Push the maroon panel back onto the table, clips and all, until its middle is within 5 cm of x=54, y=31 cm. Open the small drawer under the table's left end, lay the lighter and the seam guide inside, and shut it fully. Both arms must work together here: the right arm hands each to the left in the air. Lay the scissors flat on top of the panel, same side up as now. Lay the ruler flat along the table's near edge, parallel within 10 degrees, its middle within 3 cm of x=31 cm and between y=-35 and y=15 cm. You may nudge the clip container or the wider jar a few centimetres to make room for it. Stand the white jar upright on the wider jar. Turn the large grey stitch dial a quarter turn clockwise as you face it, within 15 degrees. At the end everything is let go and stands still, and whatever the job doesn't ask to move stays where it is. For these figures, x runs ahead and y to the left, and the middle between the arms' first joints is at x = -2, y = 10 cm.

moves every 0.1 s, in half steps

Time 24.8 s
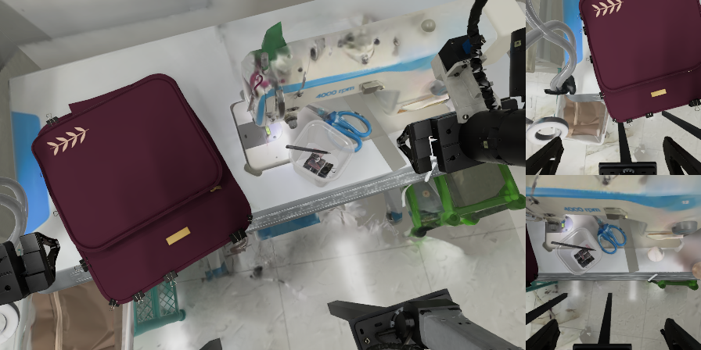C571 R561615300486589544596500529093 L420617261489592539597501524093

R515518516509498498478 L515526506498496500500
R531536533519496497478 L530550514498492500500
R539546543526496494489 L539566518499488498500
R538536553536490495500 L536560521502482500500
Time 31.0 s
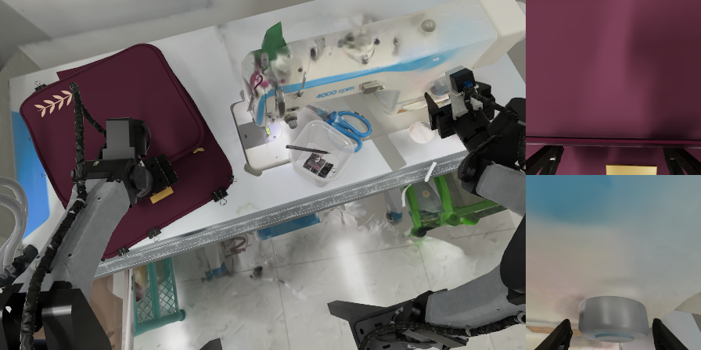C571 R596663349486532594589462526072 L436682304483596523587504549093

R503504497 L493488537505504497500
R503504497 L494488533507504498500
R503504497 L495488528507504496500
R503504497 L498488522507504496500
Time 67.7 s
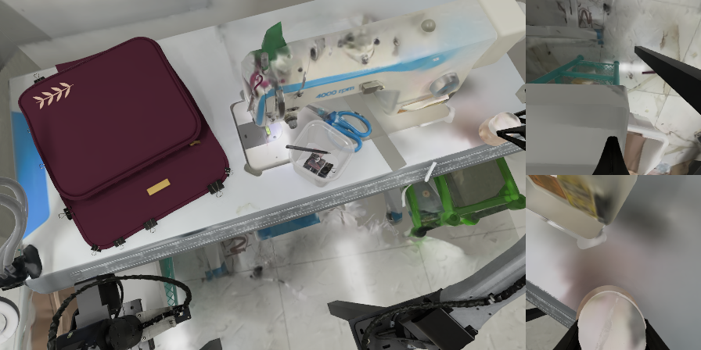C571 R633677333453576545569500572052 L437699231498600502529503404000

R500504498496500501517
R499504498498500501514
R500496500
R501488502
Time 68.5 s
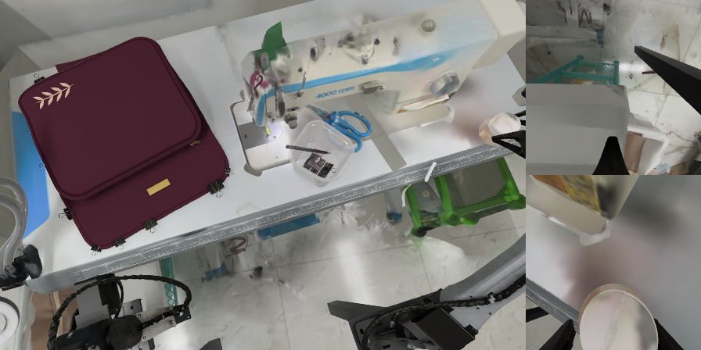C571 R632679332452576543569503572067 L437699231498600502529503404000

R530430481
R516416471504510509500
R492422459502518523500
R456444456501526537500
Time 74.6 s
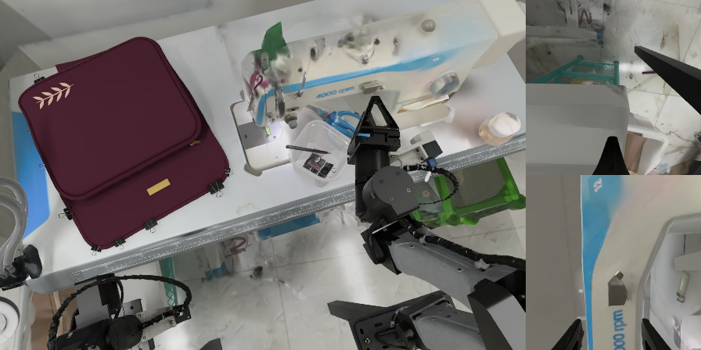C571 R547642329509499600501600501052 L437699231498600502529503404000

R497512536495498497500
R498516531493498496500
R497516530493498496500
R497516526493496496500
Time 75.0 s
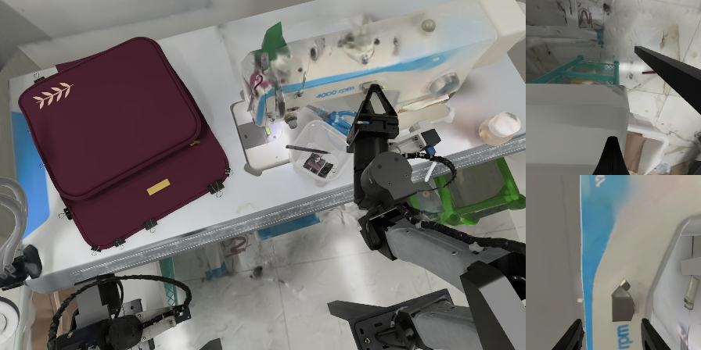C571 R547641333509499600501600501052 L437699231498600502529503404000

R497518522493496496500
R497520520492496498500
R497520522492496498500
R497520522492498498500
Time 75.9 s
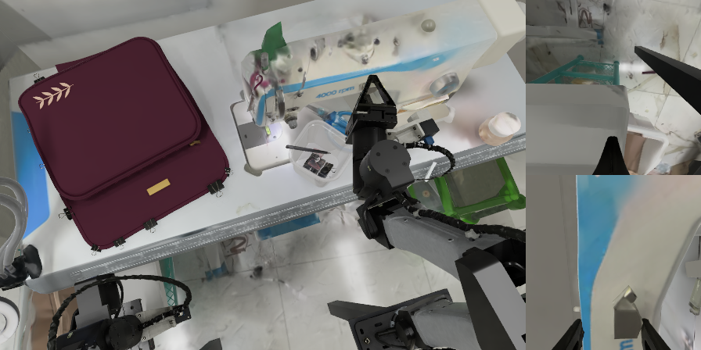C571 R547640337509499600501600501052 L437699231498600502529503404000

R499522506492498498500
R499518504494498499500
R500512502
R500504500
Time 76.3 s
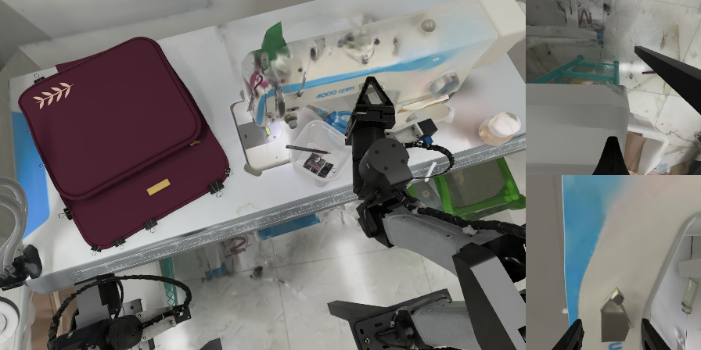C571 R547643338508502600502600498052 L437699231498600502529503404000

hold
hold
hold
R500500500500500500460 L499470504500500502520
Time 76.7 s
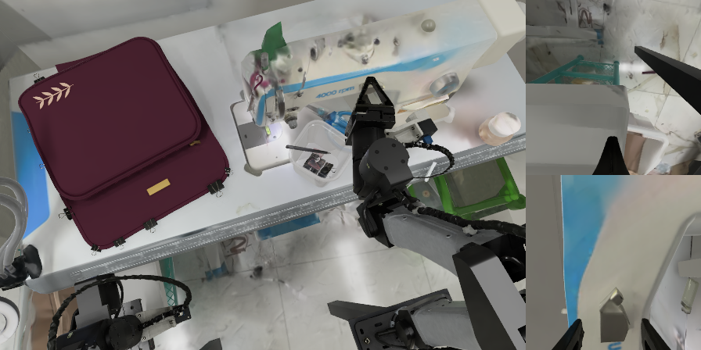C571 R547643338508502600502600498043 L437699232498600502529503404002

R500500500500500500460 L498442508500500500520
R500500500500500500476 L504418516501500496515
R500498500500500500487 L515414506497498487500
R500498500500500500487 L536430503497500472500
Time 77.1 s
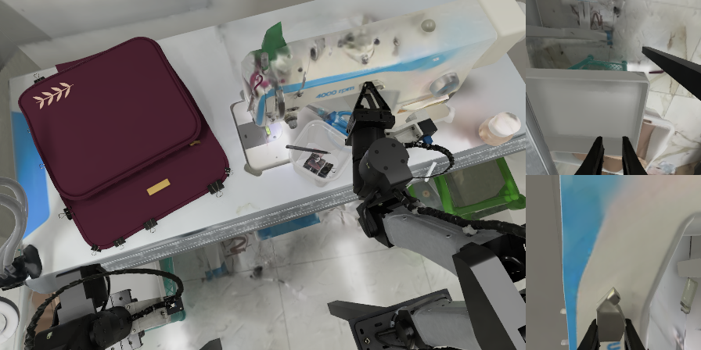C571 R547643338508503600502600497023 L436689237497600507529508405019

R500498500500500500487 L550444506498500460500
R503498478 L559454511502500453500
R506498458 L561456520505500450500
R507496438500494500490 L562452526509502449500
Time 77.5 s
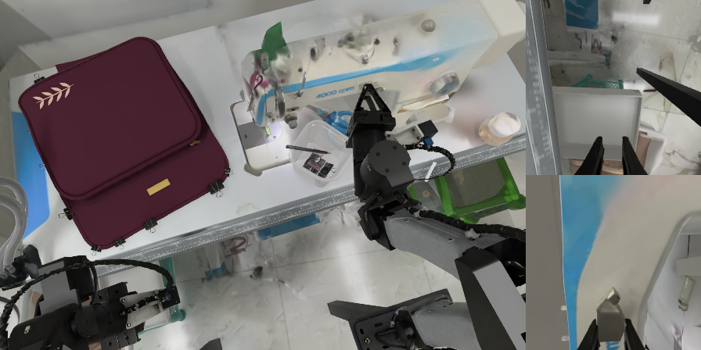C571 R547644336507503600503600496023 L442680241517598510531504405019

R508492426502490500490 L561448530511502449500
R492488426503474503490 L559444538515500450500
R475488428501460502490 L555442543517498451500
R463492435500448500490 L551446552521492452500
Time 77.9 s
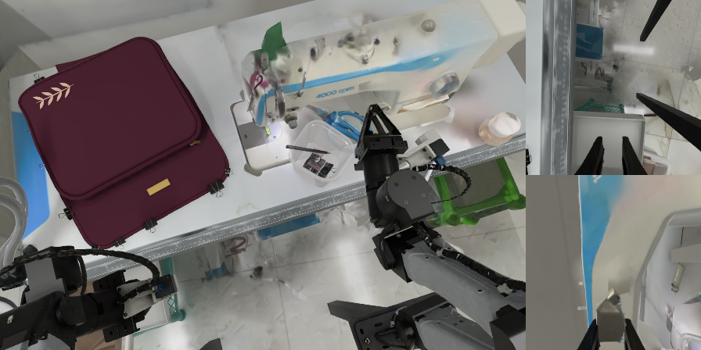C571 R547641324496502600502600498023 L449672247537591517532504406019

R457496442500444500490 L546448563524488454500
R448502446498440500490 L541454574526484455500
R440510444496438499490 L534456587529482458500
R435510440496436499490 L531458597533480461500
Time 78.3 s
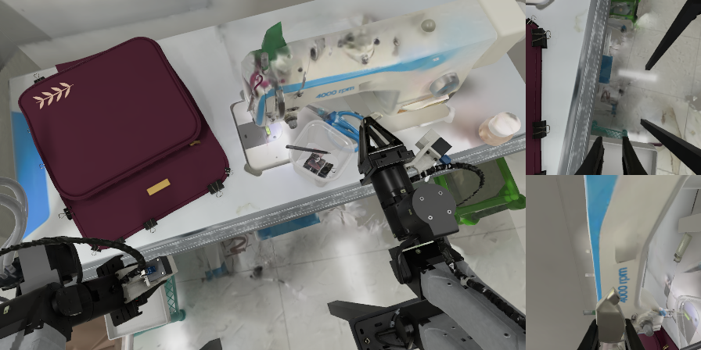C571 R542640317470501595502600499023 L454667256552581529541506409019

R434506436496436499490 L530458602535478461500
R433508431496436499490 L532456603535478461500
R434506428498438500490 L535458600535480459500
R436508426498438500490 L538460586531484458500
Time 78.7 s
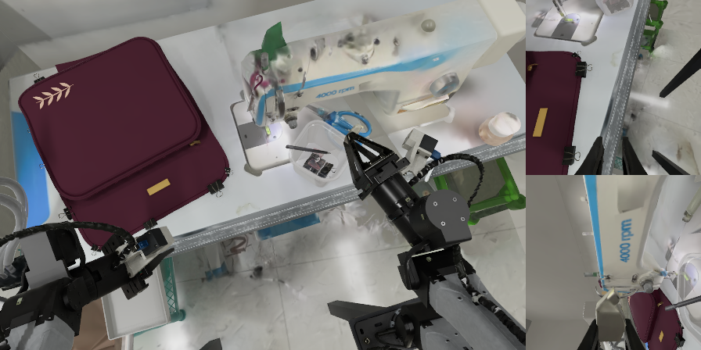C571 R535639310447502585502600499023 L457663269558568544551511415019

R438510427498438500490 L540458578529488458500
R436506428500438500490 L542452570529492458500
R431502431500438500490 L544446563529494458500
R430500433502440500490 L547442549527500457500
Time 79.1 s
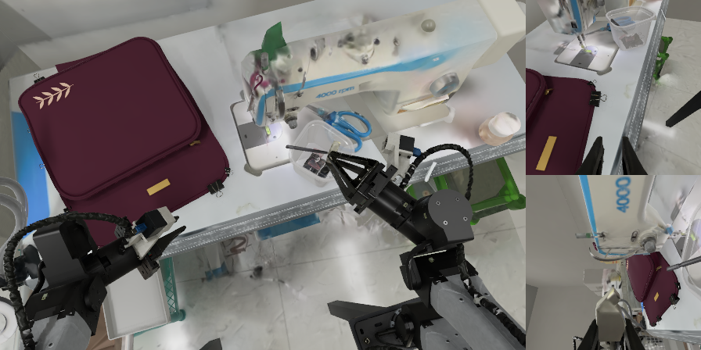C571 R527640301426503567502600497023 L462660278566552554559510420019

R432494435504440501490 L549436541527504457500
R428484434508440502490 L552432530525510459500
R427472436512440503490 L555430518524512461500
R425468436515440506490 L557428504522518460500
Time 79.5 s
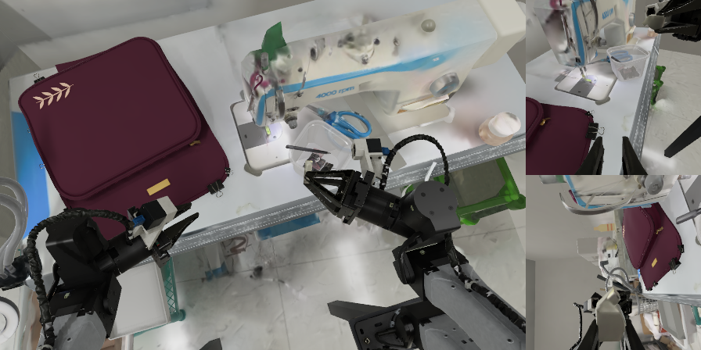C571 R516642291408506540503600493023 L471652283576531557559505419019

R425470436515442506490 L556430491522520462500
R425476440513446505490 L552434482519522466500
R431474445513452505490 L547438477518522471500
R441474456513460505490 L541444475516522477500
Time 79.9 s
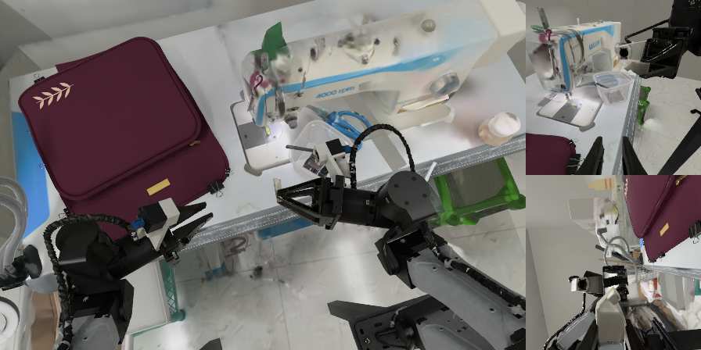C571 R506642284401505516504600493023 L477646281584517552553499415019

R464476472513474505490 L527458482514516485500
R469480478513480505490 L523468481511514488500
R472482481511482505490 L520474478511512490500
R468482480511480505490 L520478476508512492500
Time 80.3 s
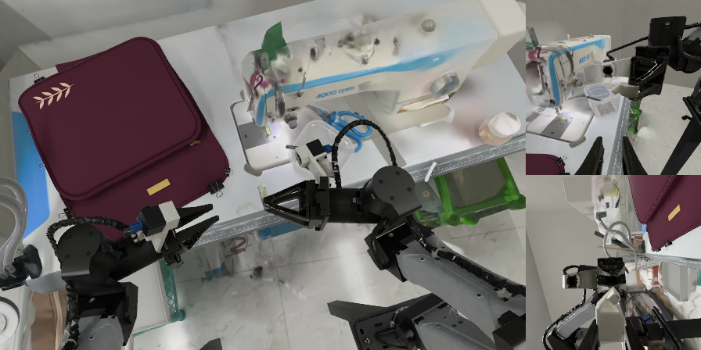C571 R500641280400504503504600494023 L481641279588509546547498412019

R472482481511482505490 L518482478508512494500
R475482483511486505490 L517484482508510494500
R479484484511486505490 L515486481507508496500
R479484484511488505490 L515488481507508496500
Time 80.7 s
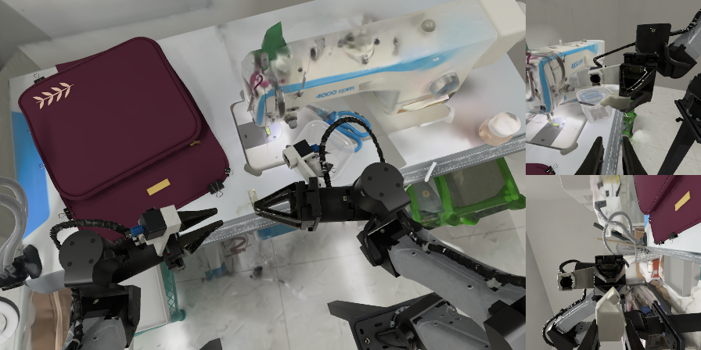C571 R496641278400504496504600495023 L483639277590506543543497410019

R479486486511488505490 L515486483507508496500
R483486487511490505490 L512486485509506496500
R488486491511492505490 L509490488509506498500
R494484492511494507490 L506494491506504500500
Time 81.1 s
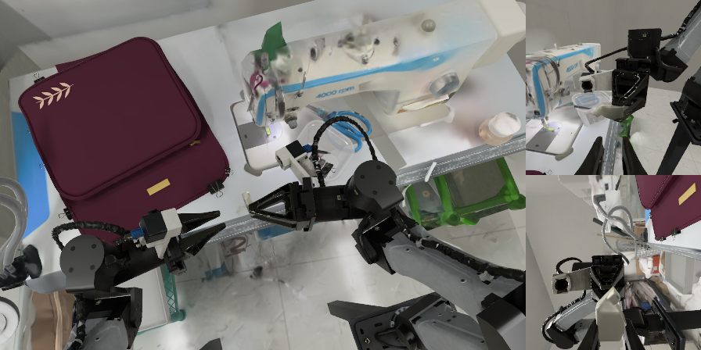C571 R494641278400503493504600495023 L484638276591504540540497409019

R494484492511496507490 L506496493506502500500
R493486494509496504490 L503496495506502500500
R496486493509496504490 L503496495506502500500
R497488495507498504490 L503498497
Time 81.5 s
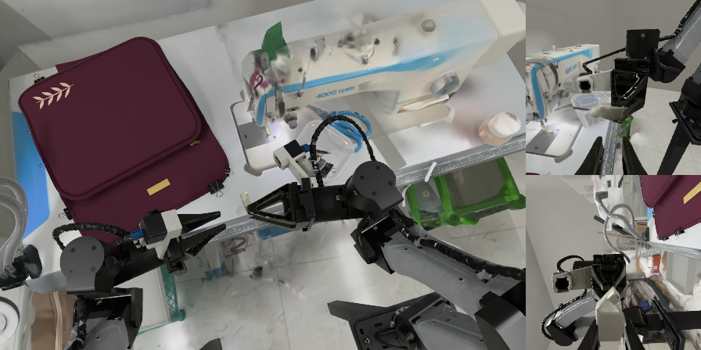C571 R494640277400502492503600497023 L484638275592503540540498408019

R499490498505498503490 L503498497
R499494498
hold
hold
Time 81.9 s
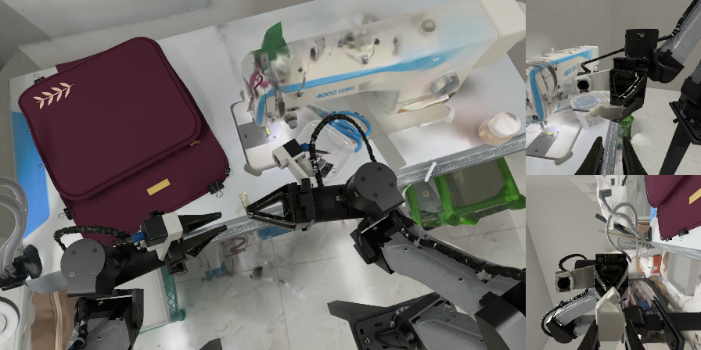C571 R494639277400501491501600499023 L485637275592502539539500408019

hold
hold
L500502500498498500540
L500502500498498500540
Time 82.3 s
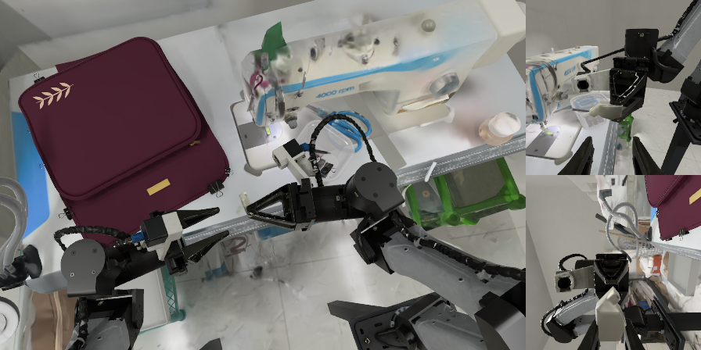C571 R494639277400501491501600499023 L485638275592502539539500408048

L500500500500498500540
L500498502500498500526
L500498502502498500517
hold
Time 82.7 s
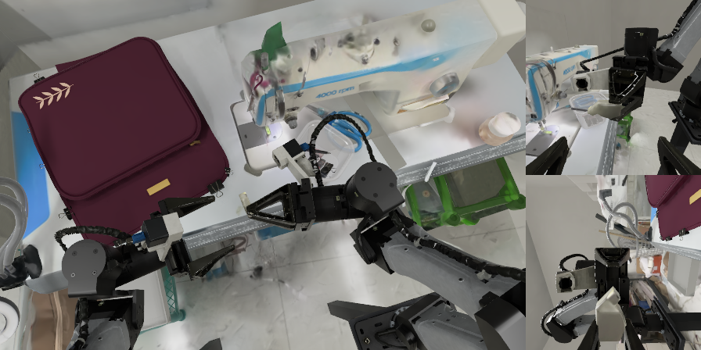C571 R494639277400501491501600499023 L485638274592502539539499408083

hold
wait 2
L515498512
L528498519
L529498524
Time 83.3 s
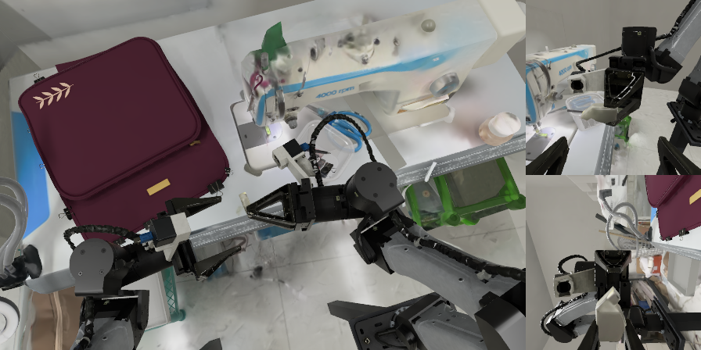C571 R494639277400501491501600499023 L487638274593503538538499407083

L523496531
L518494534
L519492532
L515494529
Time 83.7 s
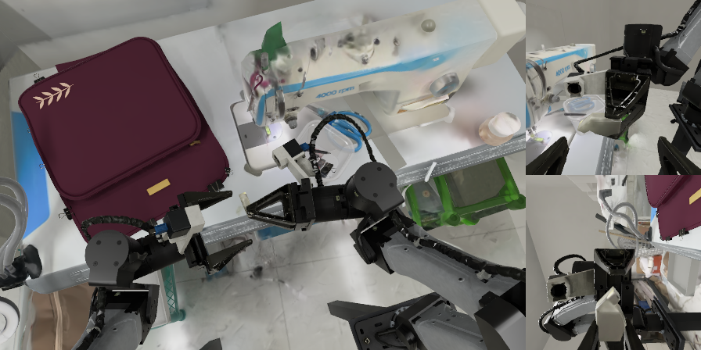C571 R494639277400501491501600499023 L492639277593503538538498407083

L512492526
L510492525
L512492526
L512492526
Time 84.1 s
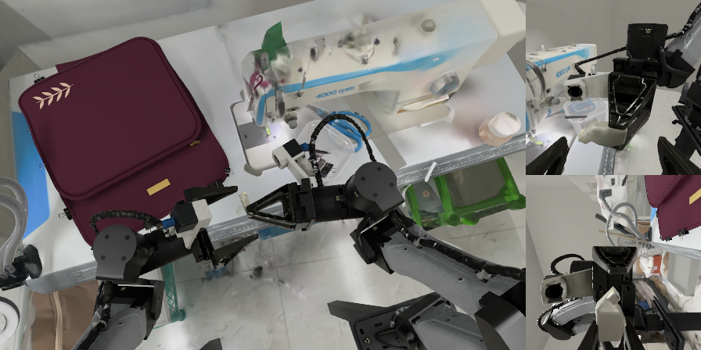C571 R494639277400501491501600499023 L494639279592503538538498408083

L509494521
L504492517
L500492515
L499492512
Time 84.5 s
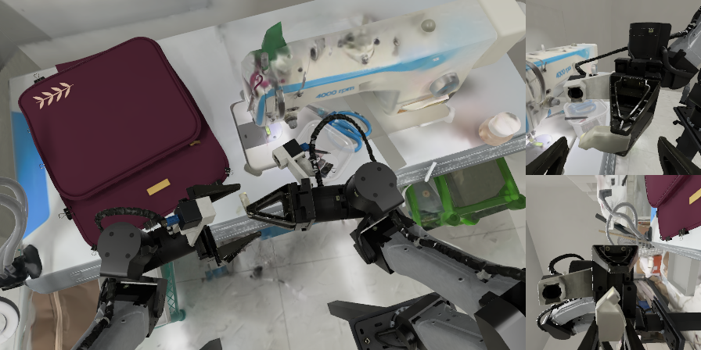C571 R494639277400501491501600499023 L495639280592503539539498408083

L499492512
L499492512
L499494510
L500496506
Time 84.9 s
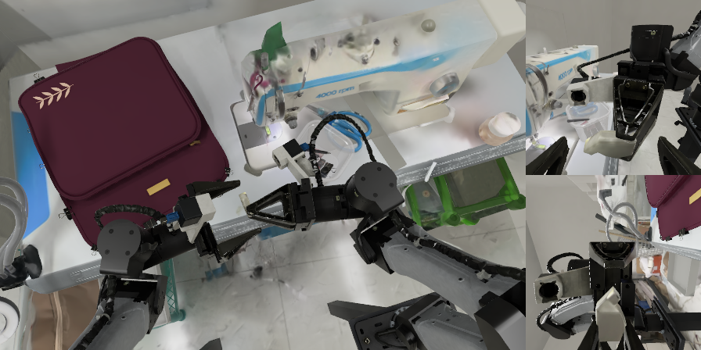C571 R494639277400501491501600499023 L495638281592503539539499408083

hold
hold
hold
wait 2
L500500500500500500460
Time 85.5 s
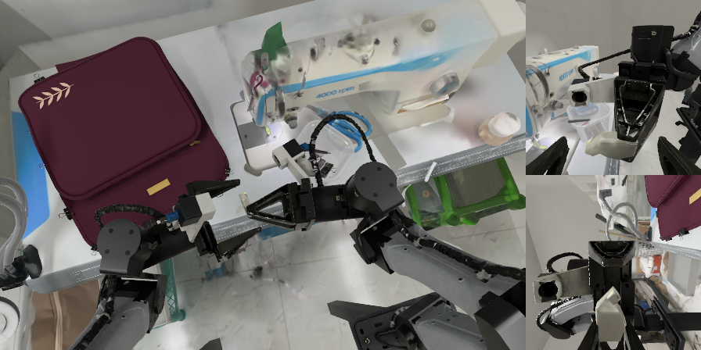C571 R494639277400501491501600499023 L495638281592503539539500408075

L500500500500500500460
L500500500500500500462
L500500500500500500484
L500502498500500500486
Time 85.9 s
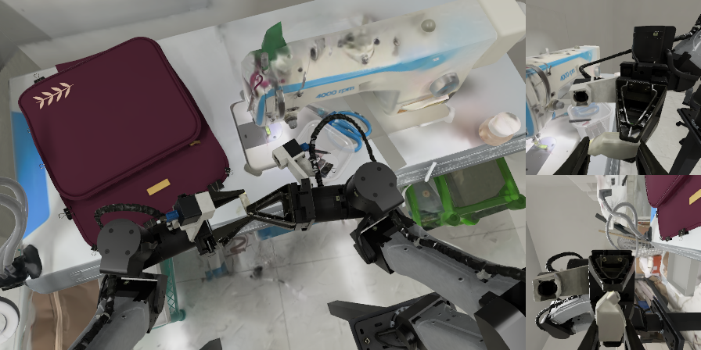C571 R494639277400501491501600500023 L495638282592503540540499408042

L500500498500502500487
L500500498500502500487
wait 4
R500500500500502500529
R500500500500500500529
R500500500500500500521
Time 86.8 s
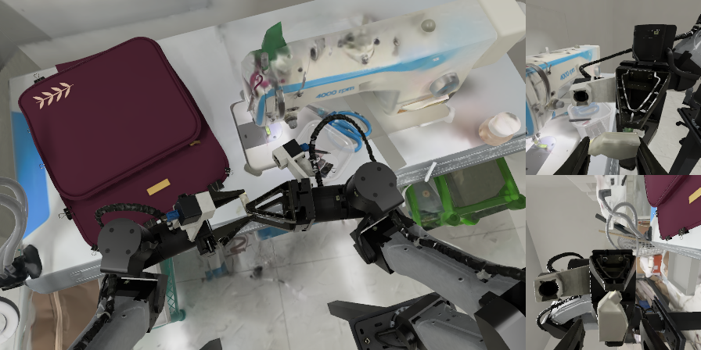C571 R494639277400501491501600498050 L495638282592503540540499408042

hold
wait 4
R529502507504500499500 L477500494500498502490
R559506513505500495500 L451502490500494502490
R571506514507500496500 L442504485499494504490
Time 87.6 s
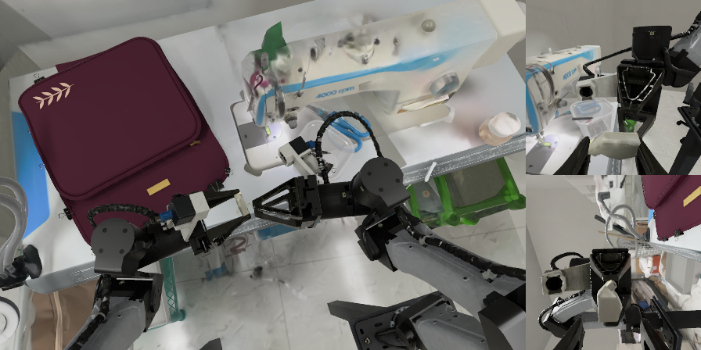C571 R498639279400502493502600499051 L491638282591503541541500409042

R564510510510498494500 L437516496498486510490
R548518500511492490500 L442532508494482515490
R538520495511490490500 L444546519489478518490
R536512495513490491500 L442552525488474522490
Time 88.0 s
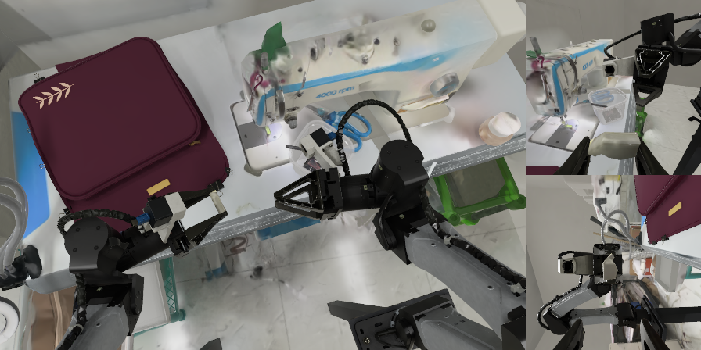C571 R506640282400506493506600505051 L482641284587509549549503413042

R536506488514490495500 L444550527489472526490
R535504484512490495500 L440548526491472529490
R532506481509490496500 L440550518488474532490
R527506484507492496500 L437554511485476533490
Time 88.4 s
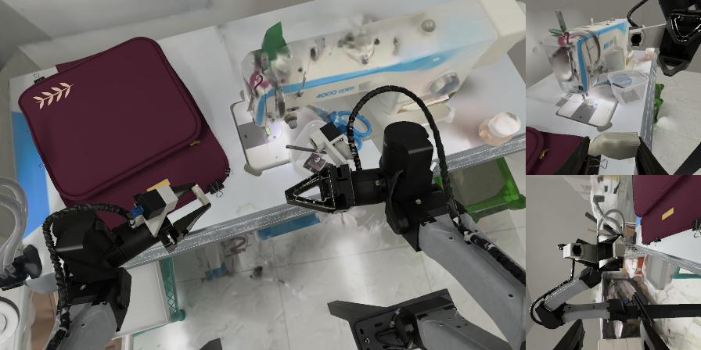C571 R510640283401511491510599513051 L473647288578521559559507419042

R525510484507492498500 L438556499483478535490
R523512483505492497500 L440556491483480535490
R524514487505494497500 L441558479480484536490
R524512487505494497500 L443556473478488538490
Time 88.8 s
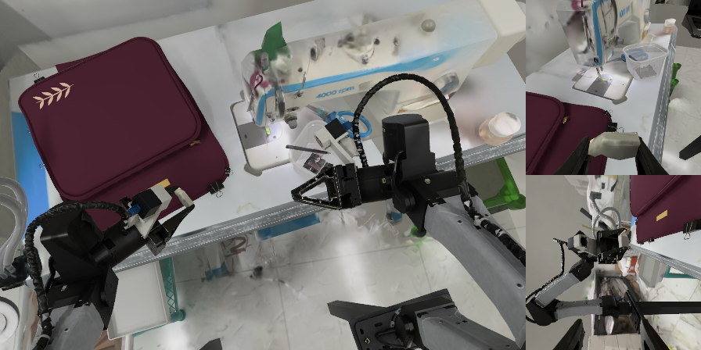C571 R513641284402515490513597519051 L464653289568537564564513425042

R526510486505494497500 L445552463476492537490
R528508488507494496500 L450550454476496537490
R532510489508494494500 L455550441473500534490
R534510488510494492500 L457550433471502534490
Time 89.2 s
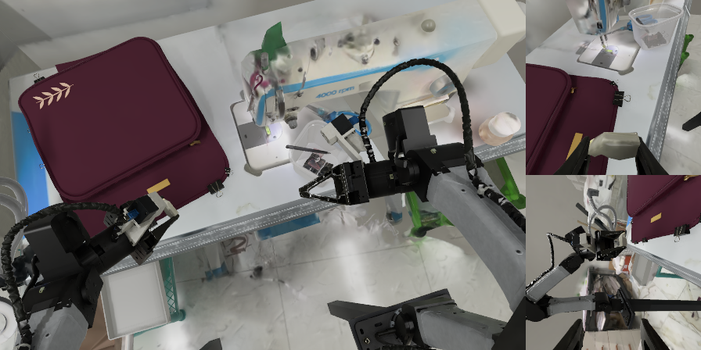C571 R516642286402518489515595526051 L456659285558553562564517425042

R542514490515494489500 L461544424469506533490
R548514491518492486500 L465538417469508531490
R560516499525492482500 L471532410468512529490
R569516503530490479500 L475530403465514526490
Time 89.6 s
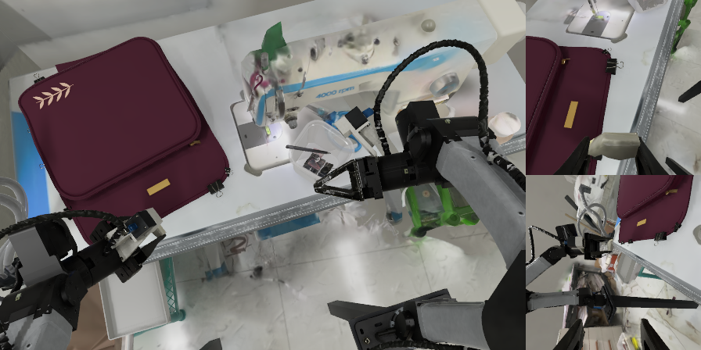C571 R524644290404528490522589540051 L450663276550568554559519422042

R573520504535488476500 L480528400463518524490
R573522506537486474500 L485528397464520522490
R570528507537486474500 L489526396462520521490
R572530510535486474500 L491524397462522519490
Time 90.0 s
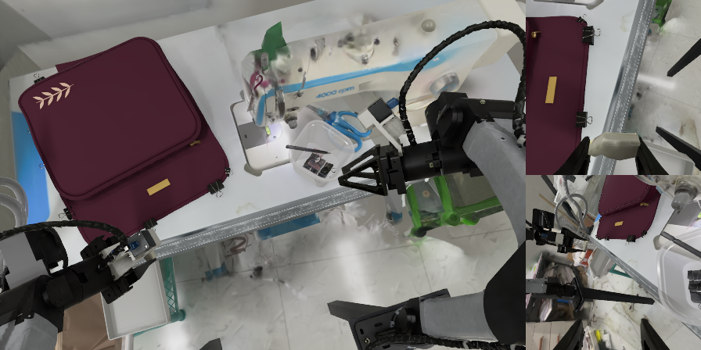C571 R536647295409542496531572562051 L446667265544580540550515415042

R571534514534484473500 L490524402462522519490
R570538516534484471500 L487524404462520519490
R569542520534484471500 L485528412462518519490
R570544524535484470500 L484532416460518521490
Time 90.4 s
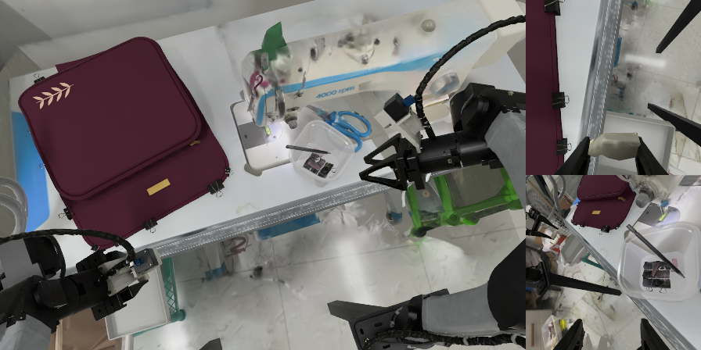C571 R547652301417556501536552577051 L442670257537589526541510409042

R566550531536486470500 L477540428461514523490
R563554537538486471500 L473546437463512526490
R556558539538486472500 L469554451464508528490
R553562544538486472500 L467558459467504531490
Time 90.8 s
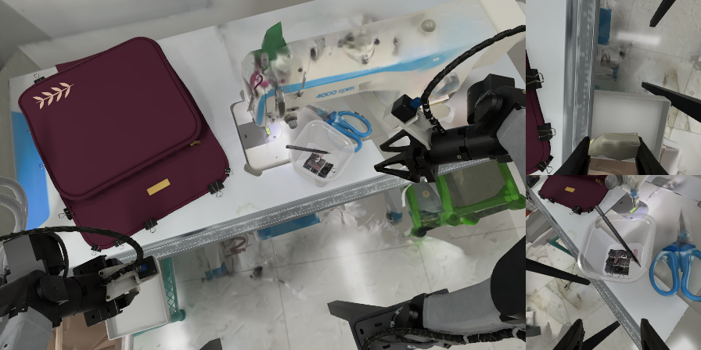C571 R556659309427567511537526589051 L437675252524596514535505407042

R536570546537488474500 L467560467471502532490
R520572542533490475500 L467558467474498530490
R509564529523492481500 L473550466476496523490
R496556524516494487500 L479540468479496519490
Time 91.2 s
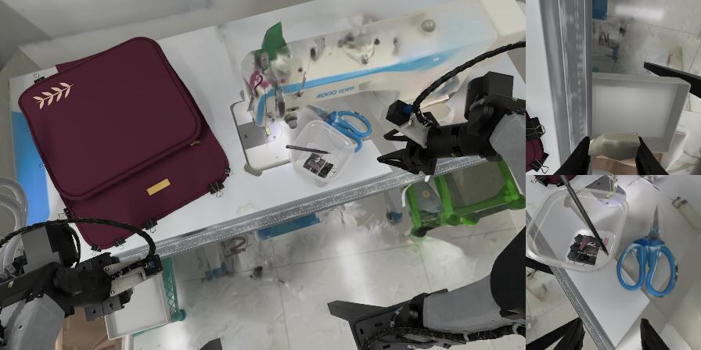C571 R561666317435573522535504594051 L431682253509599508533504406042

R483548516510496492500 L486532467482496514490
R478546507505498495500 L492528467482496512490
R480540499 L497526464482496508490
R484534498496502499500 L501526465482496506490
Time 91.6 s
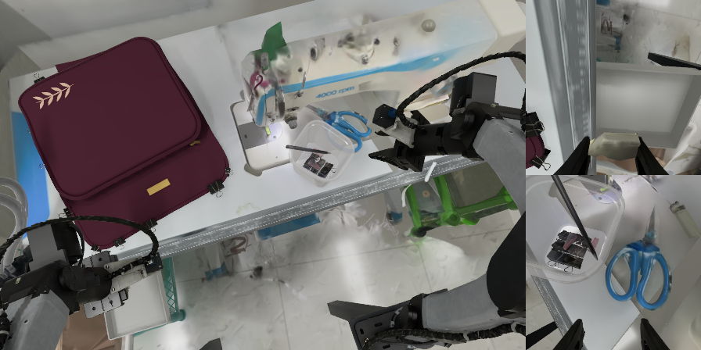C571 R558671321438574526532494595051 L428684253502600507533506406042

R487532495494502500500 L502526461481496503490
R486534490492502500500 L504524462481496503490
R485536488491502502500 L504522462481496503490
R485536486491504502500 L504522462483496504490
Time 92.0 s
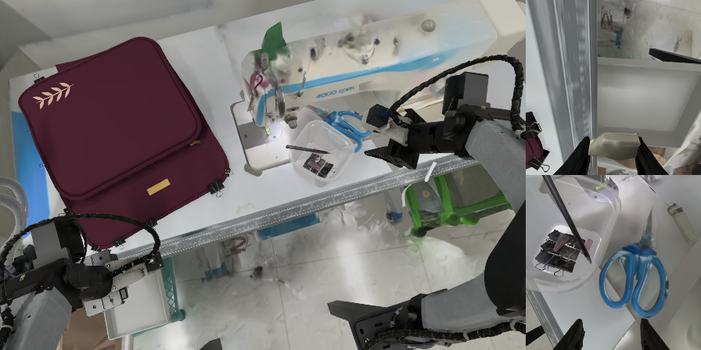C571 R557672323439574528531490595051 L427685254499600506534506406042

R487532484489504503500 L506520460483496502490
R492528482487504503500 L508520459484496500490
R495522480486504505500 L510518459482498498490
R495522478486504505500 L510516459482498498490
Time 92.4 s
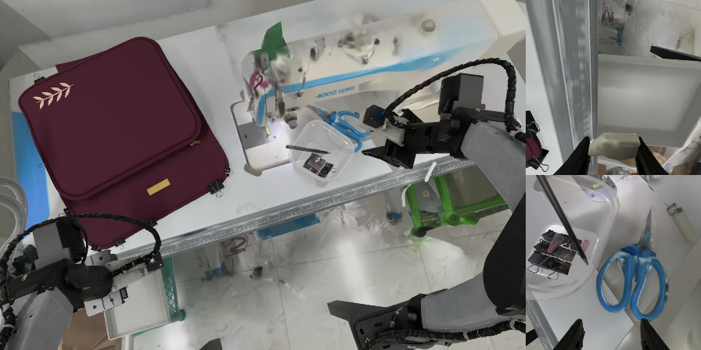C571 R556674324440574529531488594051 L427686254497600506534507406042

R494520476486502505500 L512516460482498498490
R494522474484502504500 L512516462484498498490
R494518476486502505500 L511514464484498496490
R496512483489502503500 L509508471486498497490
